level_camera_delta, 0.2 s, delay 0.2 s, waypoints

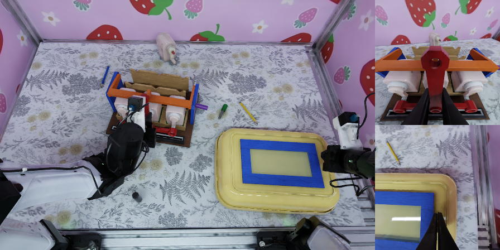R 399 594 226, -4 88 47, 100 6 -4, 0. L -108 589 340, 16 36 92, 99 0 -17, 20. Camera 696, 2 88 47, 100 -3 0

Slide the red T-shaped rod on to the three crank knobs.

R500501500501499500500 L500500499515501497480
